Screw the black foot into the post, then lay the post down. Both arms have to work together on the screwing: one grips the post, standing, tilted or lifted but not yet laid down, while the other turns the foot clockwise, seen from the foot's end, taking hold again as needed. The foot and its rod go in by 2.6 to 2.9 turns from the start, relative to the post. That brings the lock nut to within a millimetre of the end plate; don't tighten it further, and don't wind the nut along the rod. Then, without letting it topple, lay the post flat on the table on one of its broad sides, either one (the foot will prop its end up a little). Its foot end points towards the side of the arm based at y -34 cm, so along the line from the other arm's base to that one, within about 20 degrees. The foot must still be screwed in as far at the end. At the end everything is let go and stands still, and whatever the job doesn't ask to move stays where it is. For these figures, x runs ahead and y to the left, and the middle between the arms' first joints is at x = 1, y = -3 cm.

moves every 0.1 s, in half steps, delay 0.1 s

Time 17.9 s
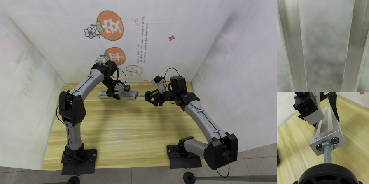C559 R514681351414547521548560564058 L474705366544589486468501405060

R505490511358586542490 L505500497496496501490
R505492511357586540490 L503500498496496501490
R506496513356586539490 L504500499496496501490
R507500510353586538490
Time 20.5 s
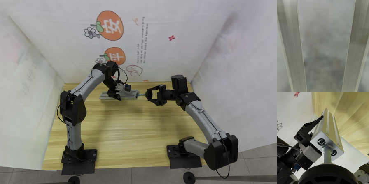C559 R515679353415545527510563423062 L475705365545588485471498404060

R501502502502502499521
R502492506506502501500 L495506496498496504490
R503490505506502501500 L492508496496494505490
R502492503 L490508497496494505490
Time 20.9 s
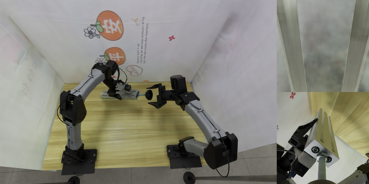C559 R514680352416547526511562422083 L476704365547587485468501405060

R502492503530488494500 L492508496496494505490
R502492503556472485500 L492508496496494505490
R503496500589452473500 L492508496496496505490
R502496499613438466500 L495510496
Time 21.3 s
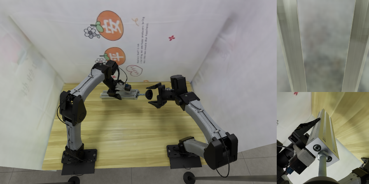C559 R514680353415546526522575438083 L476704365546588486469501405060

R502496499630430462500 L497510495
R502496499637424459500 L497510495
R503498498641422456500 L498506497
R503500498642422455500
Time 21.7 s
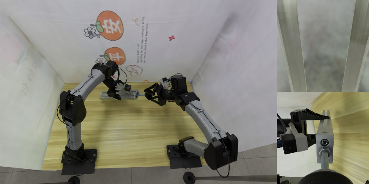C559 R515679353415546525549587506083 L475705365545588485470499405060

R503500498642420455500
R502502496642420455500
R500500497644420454500
R500500497642420455500
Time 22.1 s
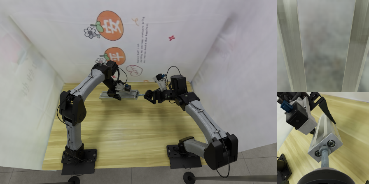C559 R515680353416548525548546575083 L475705365545588485470499405060

R503500498642420455500
R502500496642420455500
R500500497642420455500
R500500497642420455500
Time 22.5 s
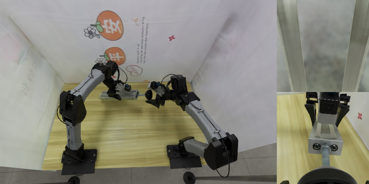C559 R515680354417549525514475596083 L475705365545588485470499405060

R502500496629428460500
R502500496615436465500
R502500496577456477500
R501502494544474486500
